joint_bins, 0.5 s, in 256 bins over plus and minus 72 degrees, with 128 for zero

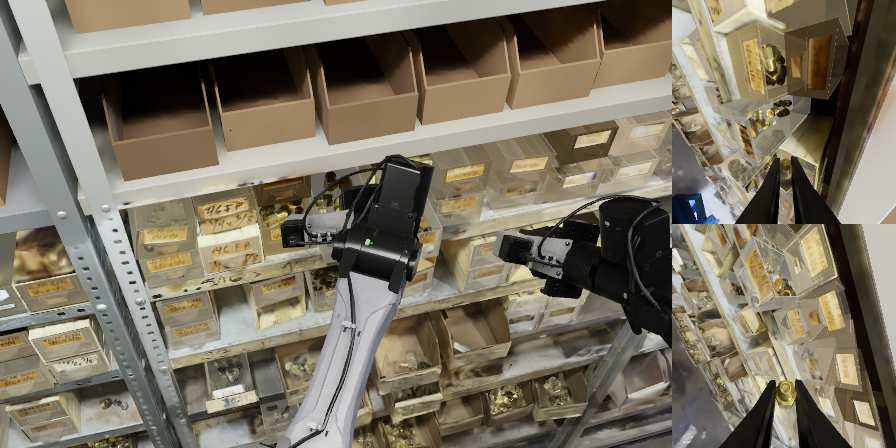R joints 14 60 70 -36 -2 -62, 328 -157 287, 85 26 -46, 52 -37 77, 21. L joints -34 96 112 -54 -27 -107, 414 71 321, 84 0 -54, 54 -5 84, 13. Camera -183 255 979, 65 -17 -74, -25 -97 0

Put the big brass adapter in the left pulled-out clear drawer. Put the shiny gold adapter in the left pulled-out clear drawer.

129 129 129 127 128 127 0 129 130 132 127 129 127 0
